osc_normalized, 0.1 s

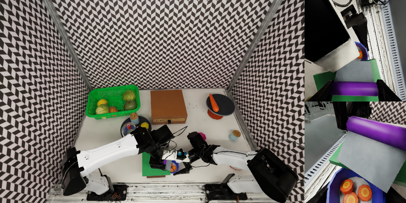R 103 -34 100, -34 88 -35, 93 36 0, 71. L 108 8 178, -9 -39 -92, -98 21 0, 66. Camera -111 55 892, 63 1 -77, 0 -100 -2

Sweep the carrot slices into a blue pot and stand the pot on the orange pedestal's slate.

[0.004, -0.043, -0.003, 0.000, 0.000, 0.000, 0.36, 0.002, 0.026, 0.029, -0.024, 0.005, 0.003, 0.47]
